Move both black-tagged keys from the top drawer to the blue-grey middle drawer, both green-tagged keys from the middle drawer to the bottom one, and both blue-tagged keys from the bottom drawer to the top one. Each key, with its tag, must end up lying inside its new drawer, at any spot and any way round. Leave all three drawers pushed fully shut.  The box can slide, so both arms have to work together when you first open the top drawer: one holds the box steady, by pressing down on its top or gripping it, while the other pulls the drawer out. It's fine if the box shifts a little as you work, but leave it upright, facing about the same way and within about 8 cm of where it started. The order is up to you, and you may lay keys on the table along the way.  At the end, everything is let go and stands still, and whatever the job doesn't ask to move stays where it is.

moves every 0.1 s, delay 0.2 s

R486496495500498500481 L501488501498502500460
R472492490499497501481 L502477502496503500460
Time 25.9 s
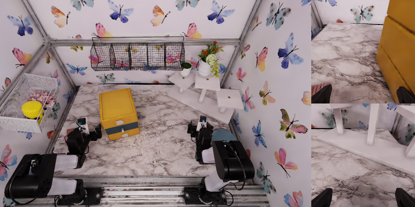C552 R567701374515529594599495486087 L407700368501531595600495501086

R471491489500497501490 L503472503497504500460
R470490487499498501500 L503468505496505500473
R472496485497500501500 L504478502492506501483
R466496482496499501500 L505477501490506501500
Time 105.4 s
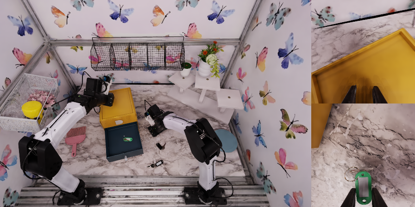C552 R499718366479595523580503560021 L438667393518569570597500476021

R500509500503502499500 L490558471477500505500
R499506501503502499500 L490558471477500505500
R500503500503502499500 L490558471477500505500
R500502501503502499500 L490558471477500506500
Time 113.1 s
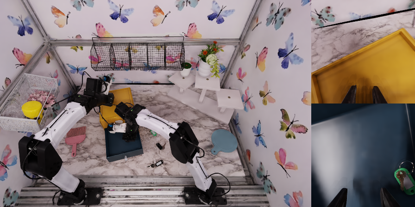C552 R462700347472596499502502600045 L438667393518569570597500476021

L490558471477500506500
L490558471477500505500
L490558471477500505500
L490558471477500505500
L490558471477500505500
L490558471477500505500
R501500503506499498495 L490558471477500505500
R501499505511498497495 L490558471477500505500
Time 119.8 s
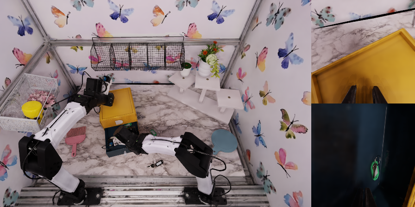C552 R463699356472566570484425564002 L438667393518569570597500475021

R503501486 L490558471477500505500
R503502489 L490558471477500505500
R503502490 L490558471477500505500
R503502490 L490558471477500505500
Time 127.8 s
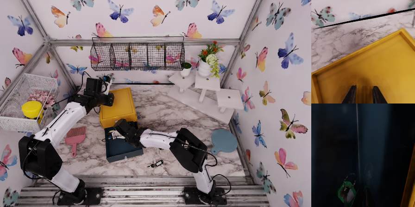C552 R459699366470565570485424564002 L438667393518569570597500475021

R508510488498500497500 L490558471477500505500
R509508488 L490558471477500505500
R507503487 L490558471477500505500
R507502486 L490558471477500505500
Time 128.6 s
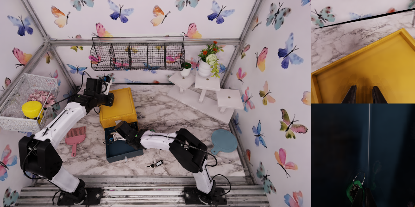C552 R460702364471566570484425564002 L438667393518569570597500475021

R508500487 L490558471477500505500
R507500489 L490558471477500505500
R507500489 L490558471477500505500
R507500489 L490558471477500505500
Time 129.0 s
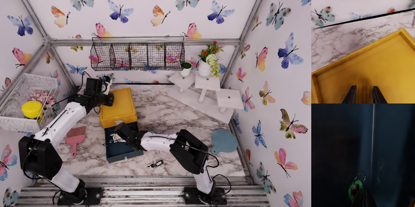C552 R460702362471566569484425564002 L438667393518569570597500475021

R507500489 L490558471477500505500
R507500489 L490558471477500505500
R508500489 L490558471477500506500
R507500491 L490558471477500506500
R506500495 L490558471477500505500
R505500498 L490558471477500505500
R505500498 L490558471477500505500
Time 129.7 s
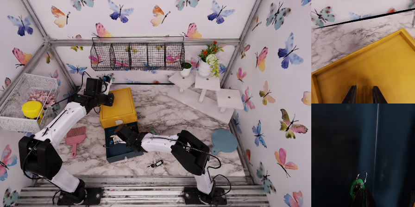C552 R461702360471566569484425564002 L438667393518569570597500475021

R504500498 L490558471477500505500
R504500498 L490558471477500505500
R504500498 L490558471477500505500
R504500498 L490558471477500506500
R504500498 L490558471477500506500
R504500498 L490558471477500505500
R504500498 L490558471477500505500
R503500499 L490558471477500505500
R502500499 L490558471477500505500
L490558471477500505500
L490558471477500505500
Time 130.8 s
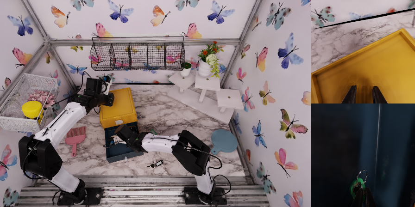C552 R462702359471567569483426565002 L438667393518569570597500475021

R500500497498500500500 L490558471477500505500
R500500494496500500500 L490558471477500506500
R500500492494499499500 L490558471477500506500
R499501490493499499500 L490558471477500505500
R497501489492498500500 L490558471477500505500
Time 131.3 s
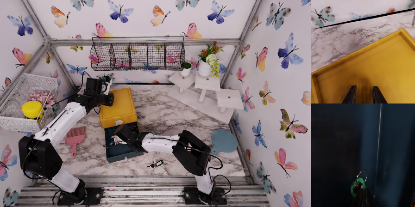C552 R463702359472568568484427566002 L438667393518569570597500475021

R495500488491498500500 L490558471477500505500
R495500487490497500500 L490558471477500505500
R494501486490497500500 L490558471477500505500
R494501486490497501500 L490558471477500505500
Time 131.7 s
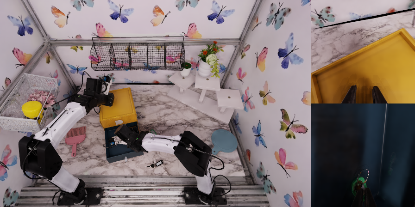C552 R464702356474572565483431570002 L438667393518569570597500475021

R494501486490497501500 L490558471477500506500
R494501486490497500500 L490558471477500506500
R494501485490497500500 L490558471477500505500
R494501485489497500500 L490558471477500505500
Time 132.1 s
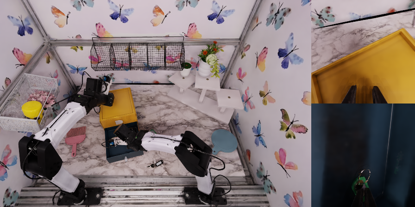C552 R464702354474576559482436575002 L438667393518569570597500475021

R494501485489497501500 L490558471477500505500
R494501485489497501500 L490558471477500505500
R495501486490497501500 L490558471477500505500
R495501488492497501500 L490558471477500505500
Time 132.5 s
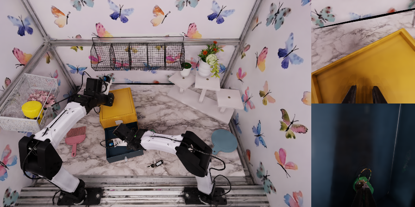C552 R464702351474581553481442579002 L438667393518569570597500475021

R495501491494497501500 L490558471477500505500
R495497493495497500500 L490558471477500506500
R494493494496498500500 L490558471477500506500
R494489495496498501500 L490558471477500505500
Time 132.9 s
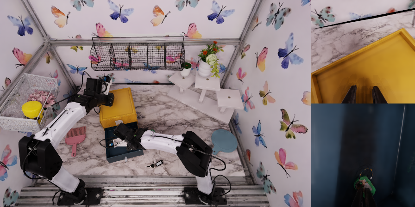C552 R464702349474583550481445582002 L438667393518569570597500475021

R492485497498498502500 L490558471477500505500
R492486499498498503500 L490558471477500505500
R492488500499499503500 L490558471477500505500
R492489501499499504500 L490558471477500505500
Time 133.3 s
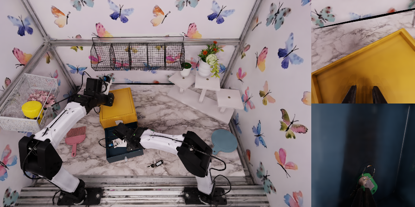C552 R464701347476585547479448583002 L438667393518569570597500475021

R491489501500499504500 L490558471477500505500
R490489502500499504500 L490558471477500506500
R490489502500499504500 L490558471477500506500
R490489502500499504500 L490558471477500505500
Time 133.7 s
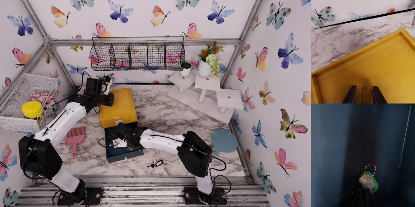C552 R465701347476586546479449584002 L438667393518569570597500475021

R490490502500499504500 L490558471477500505500
R491490502500498504500 L490558471477500505500
R490490502501498504500 L490558471477500505500
R490490502501498504500 L490558471477500505500
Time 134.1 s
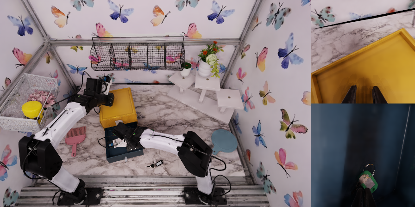C552 R465701347476586546479449584002 L438667393518569570597500475021

R490490502501499504500 L490558471477500505500
R490490502501499504500 L490558471477500506500
R490490502501499504500 L490558471477500506500
R491490502500498504500 L490558471477500505500
R491490502500499504500 L490558471477500505500
R491490503500499504500 L490558471477500505500
R491490503501499504500 L490558471477500505500
R491490503501499504500 L490558471477500505500
R491490503501499505500 L490558471477500505500
R491490503501499505500 L490558471477500505500
R491490503501499504500 L490558471477500506500
R491490503501499504500 L490558471477500506500
R491490503501499504500 L490558471477500505500
R491490503500499505500 L490558471477500505500
R491489506498499504500 L490558471477500505500
R492487510496499503500 L490558471477500505500
R494488516496499503500 L490558471477500505500
R498496520496499501500 L490558471477500505500
R503512519496499498500 L490558471477500506500
R502521516496498497500 L490558471477500506500
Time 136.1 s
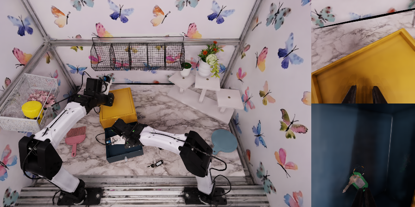C552 R462695348472585545481449584002 L438667393518569570597500475021

R499526510497497497500 L490558471477500505500
R497526507498497498500 L490558471477500505500
R497521506 L490558471477500505500
R497519506 L490558471477500505500
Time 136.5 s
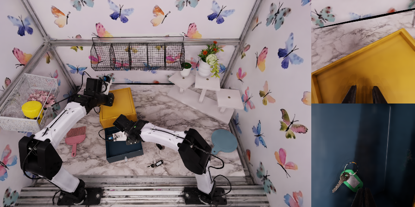C552 R464697352473586543481452585002 L438667393518569570597500475021

R498517505 L490558471477500505500
R498516505 L490558471477500505500
R498516501 L490558471477500505500
R498516497 L490558471477500506500
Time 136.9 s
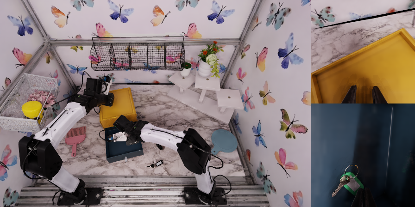C552 R463698352473586543480451585002 L438667393518569570597500475021

R497516494 L490558471477500506500
R497514493 L490558471477500505500
R495511491 L490558471477500505500
R494509489 L490558471477500505500
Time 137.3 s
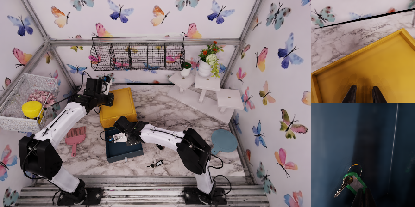C552 R464700351474587542479452585002 L438667393518569570597500475021

R495507489 L490558471477500505500
R495505491 L490558471477500505500
R496502495 L490558471477500505500
R498502497 L490558471477500506500
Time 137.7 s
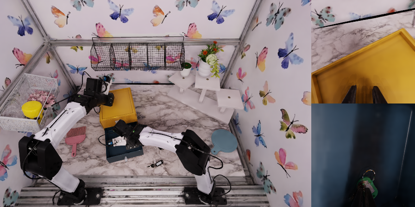C552 R463702347474587541478453586002 L438667393518569570597500475021

R499498499 L490558471477500506500
R499493500 L490558471477500505500
R499488500 L490558471477500505500
R499483500 L490558471477500505500
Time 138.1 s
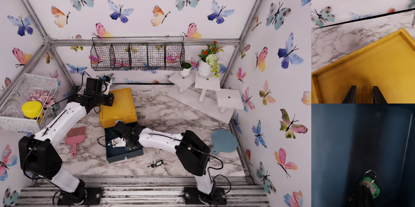C552 R462702346474587541479453586002 L438667393518569570597500475021

R497483501 L490558471477500505500
R496485502 L490558471477500505500
R496489502 L490558471477500505500
R497493501 L490558471477500506500
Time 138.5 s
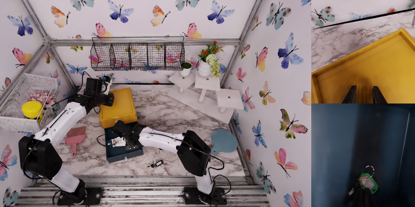C552 R463700346474588541478454586002 L438667393518569570597500475021

R496493502 L490558471477500506500
R496493502 L490558471477500505500
R496493502 L490558471477500505500
R495493502 L490558471477500505500
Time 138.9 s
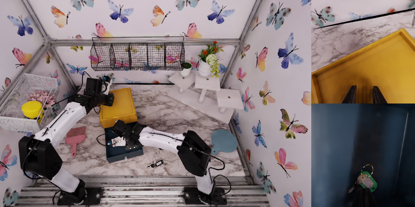C552 R463700346475588541478454586002 L438667393518569570597500475021

R495493502 L490558471477500505500
R495493502 L490558471477500505500
R495492502 L490558471477500505500
R496492502 L490558471477500506500
R496494502 L490558471477500506500
R497495501 L490558471477500505500
R497496501 L490558471477500505500
R497495501 L490558471477500505500
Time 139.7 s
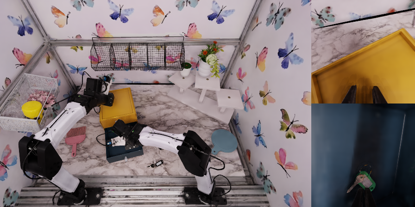C552 R463699346474587541478453586002 L438667393518569570597500475021

R497496501 L490558471477500505500
R497496501 L490558471477500505500
R497496501 L490558471477500505500
R497495501 L490558471477500505500
R497495501 L490558471477500506500
R497495501 L490558471477500506500
R497496501 L490558471477500505500
R498496501 L490558471477500505500
R498497501 L490558471477500505500
R498497501 L490558471477500505500
R498497501 L490558471477500505500
R497497509502500501500 L490558471477500505500
R496497517503500502500 L490558471477500506500
R495498525505500502500 L490558471477500506500
R495501530506500502500 L490558471477500505500
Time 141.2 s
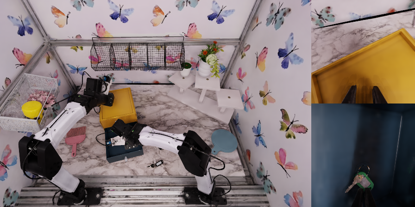C552 R462698346473587541479453586002 L438667393518569570597500475021

R495508532507500501500 L490558471477500505500
R495515531506500500500 L490558471477500505500
R495523524504499499500 L490558471477500505500
R496526518503499498500 L490558471477500505500
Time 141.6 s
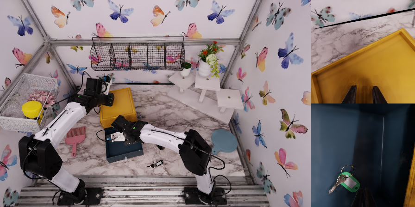C552 R461695352470584546481448583002 L438667393518569570597500475021

R497522513 L490558471477500505500
R499520509 L490558471477500506500
R502520503 L490558471477500506500
R505521498 L490558471477500505500
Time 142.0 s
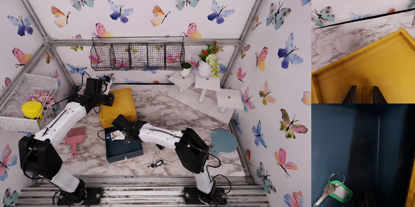C552 R459697355469582548481446582002 L438667393518569570597500475021

R507521494500500497500 L490558471477500505500
R506517492 L490558471477500505500
R503511489 L490558471477500505500
R501504488 L490558471477500505500
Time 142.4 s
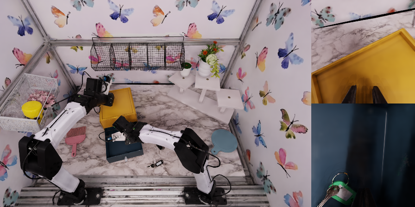C552 R461700355471583548480446582002 L438667393518569570597500475021

R502501488 L490558471477500505500
R503502489 L490558471477500506500
R503502494 L490558471477500506500
R502502498 L490558471477500505500
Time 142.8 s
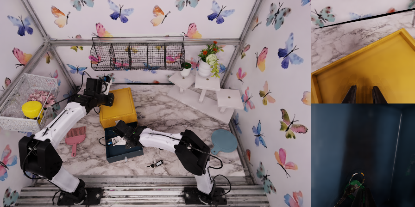C552 R461702350471583547478446582002 L438667393518569570597500475021

R501498503 L490558471477500505500
R500495505 L490558471477500505500
R500489504 L490558471477500505500
R500483504 L490558471477500505500
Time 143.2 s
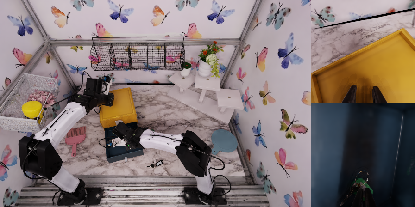C552 R462702349471583547479446582002 L438667393518569570597500475021

R500485504 L490558471477500505500
R501489504 L490558471477500505500
R503496503 L490558471477500506500
R503499503 L490558471477500506500
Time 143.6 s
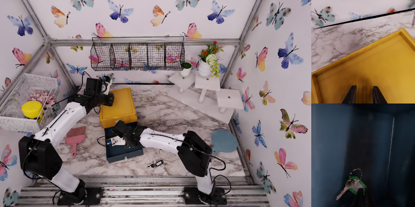C552 R461698349470583548479446581002 L438667393518569570597500475021

R502499503 L490558471477500505500
R502499503 L490558471477500505500
R501499504 L490558471477500505500
R501498504 L490558471477500505500
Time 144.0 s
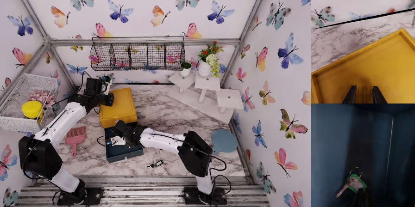C552 R461698349471583548479446581002 L438667393518569570597500475021

R501498504 L490558471477500505500
R501498504 L490558471477500505500
R501498504 L490558471477500506500
R501498504 L490558471477500506500
R501498504 L490558471477500505500
R501499503 L490558471477500505500
R501499503 L490558471477500505500
R501499503 L490558471477500505500
R501499503 L490558471477500505500
R501499503 L490558471477500505500
R501499503 L490558471477500505500
R500499502 L490558471477500506500
L490558471477500506500
L490558471477500505500
L490558471477500505500
R498499508 L490558471477500505500
R497500516 L490558471477500505500
R496503522 L490558471477500505500
R497511522 L490558471477500505500
R498520514497498496500 L490558471477500505500
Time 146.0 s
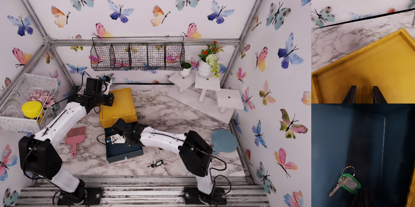C552 R461695352470581550482444581002 L438667393518569570597500475020

R497528506497497496500 L490558471477500506500
R496529501497497496500 L490558471477500506500
R496528500497497497500 L490558471477500505500
R497527500497498497500 L490558471477500505500
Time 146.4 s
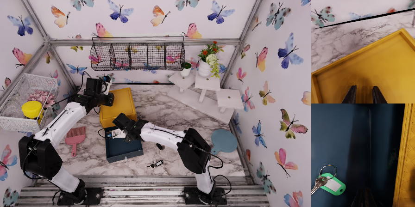C552 R461695357471581551483443580002 L438667393518569570597500475020

R498529499497498497500 L490558471477500505500
R499530499497498497500 L490558471477500505500
R499532499497498497500 L490558471477500505500
R500532498496498497500 L490558471477500505500
